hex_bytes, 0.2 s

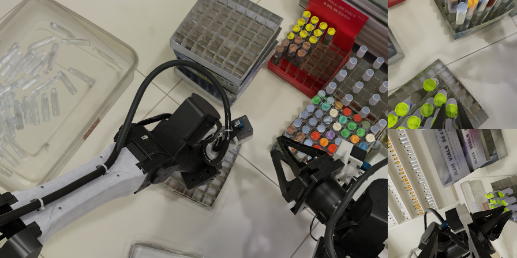R 140 758 236, -57 19 80, -14 94 -32, 35. L 38 879 256, 49 85 19, 39 -3 -92, 13. Camera 970, 0 94 34, 100 0 0

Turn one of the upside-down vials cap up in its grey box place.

8008008008008008009CC800800800800800800FFF
